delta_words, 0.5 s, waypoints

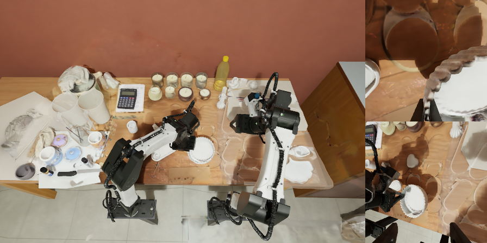R 215 660 379, -36 82 45, 93 35 10, 62. L 20 872 371, 25 97 4, 95 -24 -20, 7. Camera 948, -1 86 52, 100 1 0

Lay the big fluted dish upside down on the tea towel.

R left 39 down 15 away 5 tipaway 1 ccw 7 tipleft 17 close 1 L right 4 up 55 away 57 tipaway 9 cw 4 tipright 24 close 7
